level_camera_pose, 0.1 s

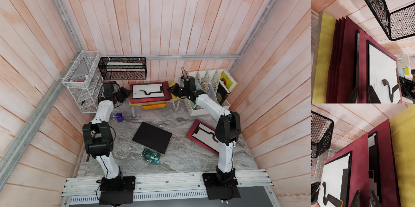R 112 655 655, -64 47 61, 63 77 8, 13. L -169 653 621, 54 44 72, 56 -82 9, 14. Camera 896, 1 78 63, 100 -2 0
R528664414436547561563577508013 L458663405554544572556418509014

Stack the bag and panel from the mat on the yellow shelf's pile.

R528667420434547559562578507011 L459666412554544572557418508011
